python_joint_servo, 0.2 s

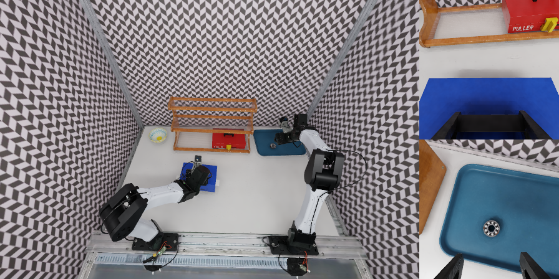R joints -9 121 100 -37 -14 -20, 533 -348 120, 54 16 -83, 26 -96 -1, 64. L joints -44 82 35 3 -33 -24, 315 127 103, 80 -3 -59, -7 -100 -4, 64. Camera -139 46 908, 64 3 -77, 3 -100 -1
right.servo_j([-0.160, 2.105, 1.745, -0.645, -0.242, -0.354])
right.gripper.move(0.064)
left.servo_j([-0.773, 1.430, 0.615, 0.049, -0.579, -0.425])
left.gripper.move(0.064)

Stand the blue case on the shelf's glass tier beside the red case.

left.servo_j([-0.778, 1.404, 0.664, 0.066, -0.622, -0.407])
left.gripper.move(0.052)
